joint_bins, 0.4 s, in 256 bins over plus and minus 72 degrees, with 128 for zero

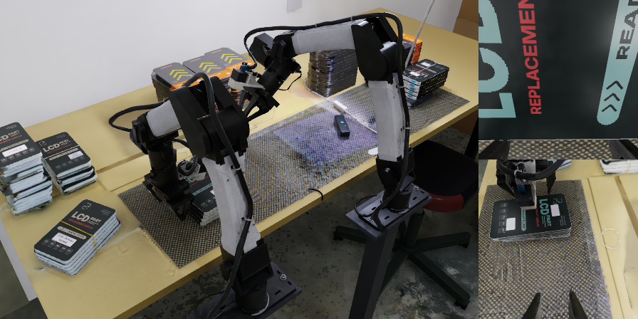R joints 9 109 88 -54 -48 -69, 378 -44 160, 5 76 -65, 100 -8 -2, 21. L joints -1 108 69 -53 3 85, 326 219 31, -1 -4 -100, -100 -8 2, 85. Camera -434 589 816, 63 -48 -61, -61 -79 -1

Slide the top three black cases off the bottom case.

125 126 127 127 130 130 82 126 128 128 128 128 126 237
